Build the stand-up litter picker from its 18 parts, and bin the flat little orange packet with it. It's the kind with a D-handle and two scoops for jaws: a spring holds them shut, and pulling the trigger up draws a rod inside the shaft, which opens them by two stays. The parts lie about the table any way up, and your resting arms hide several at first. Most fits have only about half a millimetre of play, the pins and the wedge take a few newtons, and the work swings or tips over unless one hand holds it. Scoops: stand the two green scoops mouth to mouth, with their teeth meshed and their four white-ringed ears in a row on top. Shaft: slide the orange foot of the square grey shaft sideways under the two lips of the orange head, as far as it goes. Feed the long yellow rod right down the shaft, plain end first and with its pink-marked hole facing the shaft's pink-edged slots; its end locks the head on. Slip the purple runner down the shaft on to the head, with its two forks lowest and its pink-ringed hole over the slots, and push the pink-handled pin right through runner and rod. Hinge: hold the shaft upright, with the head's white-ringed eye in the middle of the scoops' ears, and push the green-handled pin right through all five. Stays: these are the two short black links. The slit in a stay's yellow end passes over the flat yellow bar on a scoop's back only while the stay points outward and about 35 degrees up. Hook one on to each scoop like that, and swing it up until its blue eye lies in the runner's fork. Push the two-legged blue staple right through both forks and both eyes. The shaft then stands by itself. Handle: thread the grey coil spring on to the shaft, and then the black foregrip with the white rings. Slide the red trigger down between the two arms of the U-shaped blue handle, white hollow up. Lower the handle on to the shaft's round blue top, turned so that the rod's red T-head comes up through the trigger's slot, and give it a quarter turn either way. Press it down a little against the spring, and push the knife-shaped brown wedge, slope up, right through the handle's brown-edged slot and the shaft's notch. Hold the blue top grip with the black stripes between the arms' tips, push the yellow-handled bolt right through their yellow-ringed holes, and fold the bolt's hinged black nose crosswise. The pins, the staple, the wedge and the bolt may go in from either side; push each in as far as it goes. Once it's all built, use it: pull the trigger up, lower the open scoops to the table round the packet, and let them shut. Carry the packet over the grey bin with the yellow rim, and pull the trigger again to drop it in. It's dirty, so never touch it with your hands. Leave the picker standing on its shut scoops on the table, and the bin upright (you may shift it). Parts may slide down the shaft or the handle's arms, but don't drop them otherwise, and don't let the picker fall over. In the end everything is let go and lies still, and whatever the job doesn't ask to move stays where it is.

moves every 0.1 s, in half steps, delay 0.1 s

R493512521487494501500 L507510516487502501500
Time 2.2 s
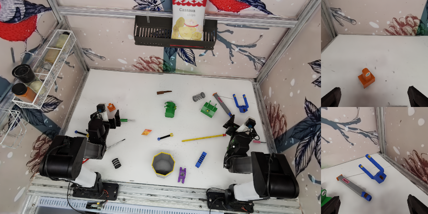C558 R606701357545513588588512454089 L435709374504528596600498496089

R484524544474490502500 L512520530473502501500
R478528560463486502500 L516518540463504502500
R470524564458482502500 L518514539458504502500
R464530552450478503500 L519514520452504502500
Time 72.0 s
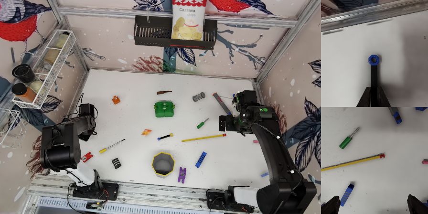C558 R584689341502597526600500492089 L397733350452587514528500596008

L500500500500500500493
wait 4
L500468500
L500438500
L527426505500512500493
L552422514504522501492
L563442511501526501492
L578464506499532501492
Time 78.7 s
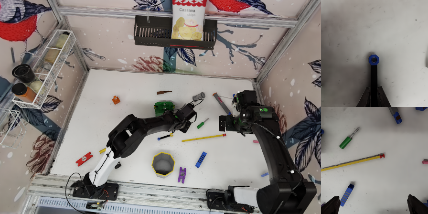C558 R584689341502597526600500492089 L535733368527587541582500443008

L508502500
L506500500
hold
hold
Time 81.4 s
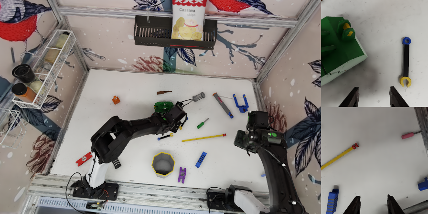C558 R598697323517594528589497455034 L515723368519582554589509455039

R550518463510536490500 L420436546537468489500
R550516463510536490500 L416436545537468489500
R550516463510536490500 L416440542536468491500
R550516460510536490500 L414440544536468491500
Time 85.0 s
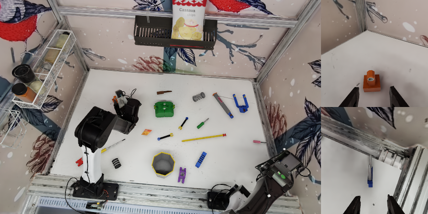C558 R627710293549586518534500406034 L443716397449528582585503552039

L489490503506494497500
L490490501506494497500
L493492501504496499500
L497494500
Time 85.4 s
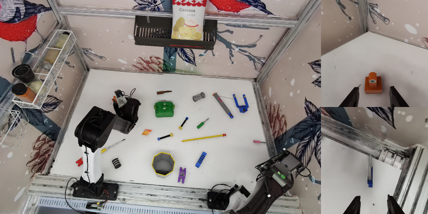C558 R627710293549586518534500406034 L442715397447527581584501555039

L500496500
hold
hold
hold
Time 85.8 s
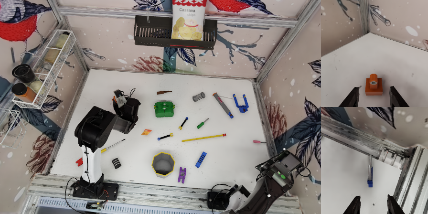C558 R627710293549586518534500406034 L441715397447526581584500555039

L494510511
L485520522
L480530531
L478536532
L490524524
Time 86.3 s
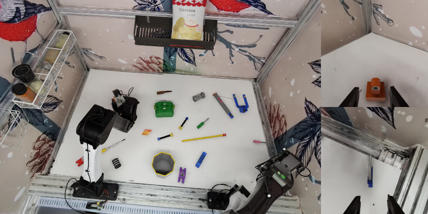C558 R627710293549586518534500406034 L437718400444526579582500558039

L497520523
L500516523
L498520524
L498520518
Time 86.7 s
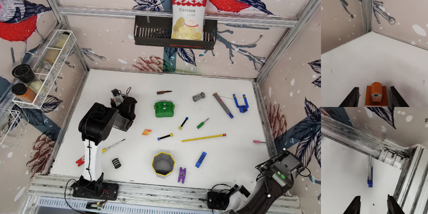C558 R627710293549586518534500406034 L436721403445525579582499557039

L501518516
L503516514
L501518516
L498520516
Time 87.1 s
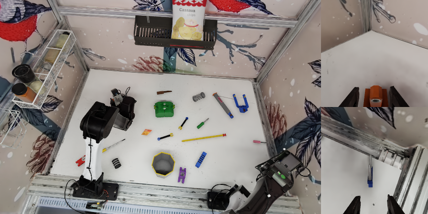C558 R627710293549586518534500406034 L435723405445525580582499557039

L498518513
L501512510
L506508506
L507506504
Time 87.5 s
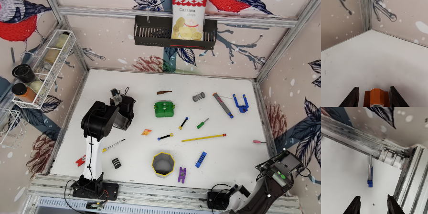C558 R627710293549586518534500406034 L434724406445525580582499557039

L507508504
L507508504
L506506503
L504504501
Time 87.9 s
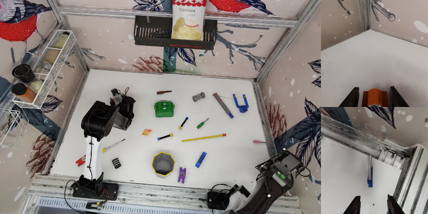C558 R627710293549586518534500406034 L434725407446526580583500556039

hold
hold
hold
hold
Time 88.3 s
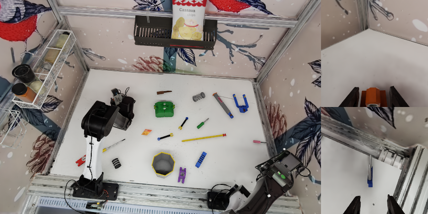C558 R627710293549586518534500406034 L435725407447526581584500555039

L499500499500498500460
L499500499500498500460
L499500499500498500482
L499500499500498500485
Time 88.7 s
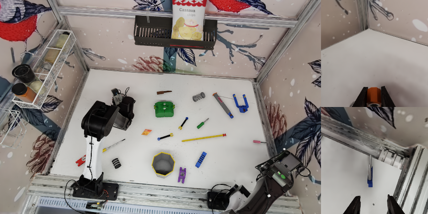C558 R627710293549586518534500406034 L435725407447526581584500555016

L499500499500498500485
L499500499500498500485
L499500499
L499500499
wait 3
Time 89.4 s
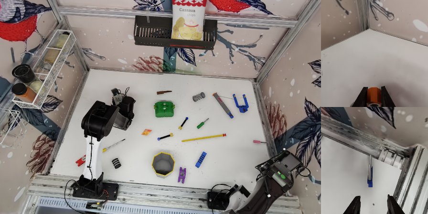C558 R627710293549586518534500406034 L434725407446526580583501555016

hold
hold
L501472501
L501442501
L521424491489508500490
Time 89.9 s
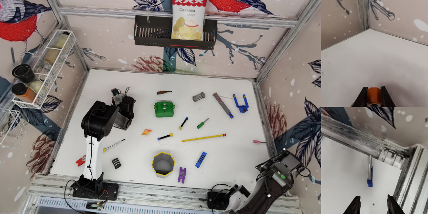C558 R627710293549586517534500406034 L434725407446527580583502556016

L540410481480516500490
L559420471472524499490
L573450463462532501490
L577482456452536502490
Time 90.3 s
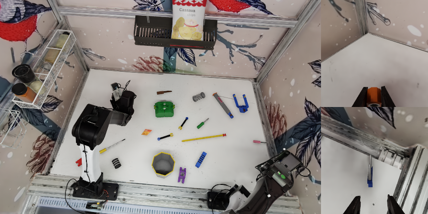C558 R627710293549586517534500406034 L440711404451534581587507549016

L573496452448536503490
L572492448448536503490
L572484448449536502490
L573480443450534500490
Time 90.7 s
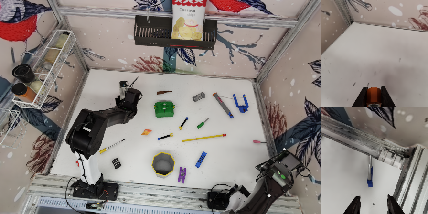C558 R627710293549586517534500406034 L450710399463553577593519531016

L572480442450534500490
L569484436449534502490
L566484433449536502490
L564482431448536503490
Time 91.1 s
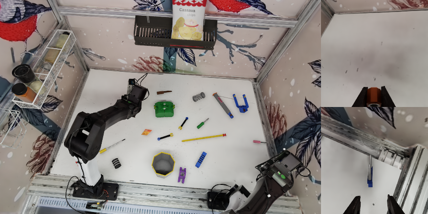C558 R627710293549586517534500406034 L462708393474569568596524512016

L564480428448536503490
L560484421448534503490
L553500411443534505490
L537526395440530507490
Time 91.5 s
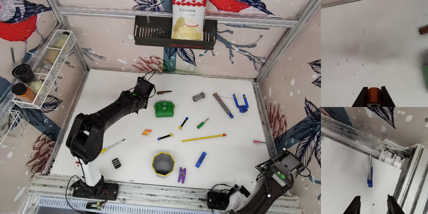C558 R627710293549586517534500406034 L472702386484581556597524492016

L525544385438526510490
L513542401449520507490
L509536403452518508490
L509530403453516506490
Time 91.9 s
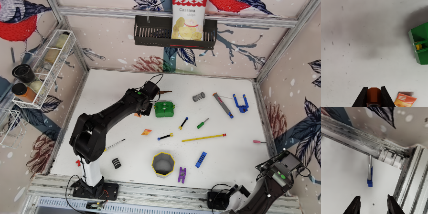C558 R627710293549586517534500406034 L475708374485592536594524478016

L509524411460516505490
L510528404457516505490
L508530398453516506490
L505530404456514506490
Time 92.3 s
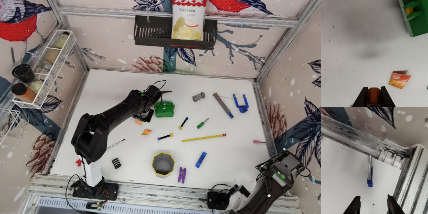C558 R627710293549586517534500406034 L477711363486597522592521468016

L503532397452514508490
L504532391450514506490
L501528400455514508490
L501528394452514508490
